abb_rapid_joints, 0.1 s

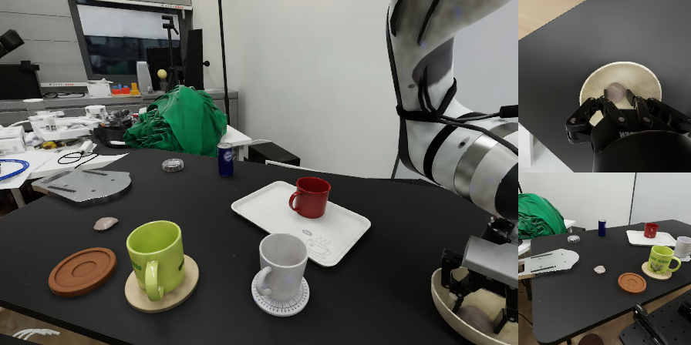R joints -46 53 -11 -94 17 147 -39, 369 -560 17, 0 -1 -100, 46 89 -1, 50. Camera 33 -261 392, 89 17 -43, 20 -98 3
MoveAbsJ [-46.1,53.0,-11.2,-94.5,16.7,147.1,-39.0], vmax, fine, tool0;
g_MoveTo 49.9;

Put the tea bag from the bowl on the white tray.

MoveAbsJ [-45.1,49.5,-12.2,-96.6,16.0,145.2,-38.4], vmax, fine, tool0;
g_MoveTo 9.8;
